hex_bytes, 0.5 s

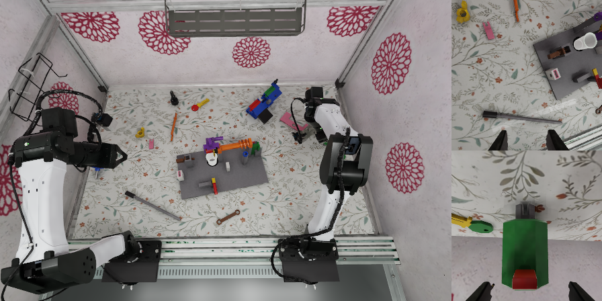R 399 815 471, 60 79 8, -13 0 99, 59. L -334 638 293, 29 89 35, 95 -22 -22, 34. Camera 905, -1 90 44, 100 2 0

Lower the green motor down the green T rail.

7FE8057FD7FD7F580F595800800800800800800A19
